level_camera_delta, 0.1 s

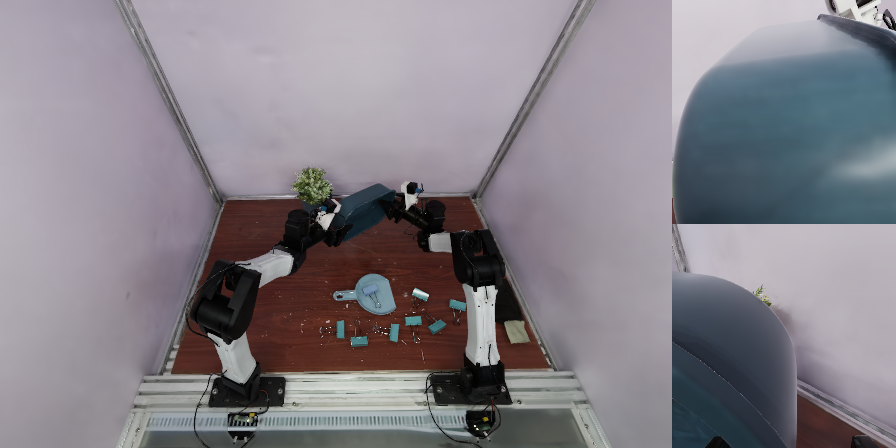R 174 706 703, -77 -8 64, 62 14 77, 50. L 10 671 573, 74 18 65, 64 8 -76, 67. Camera 874, -1 77 64, 100 1 0

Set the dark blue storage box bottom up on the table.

R510498493500501500500 L498496503502498500459
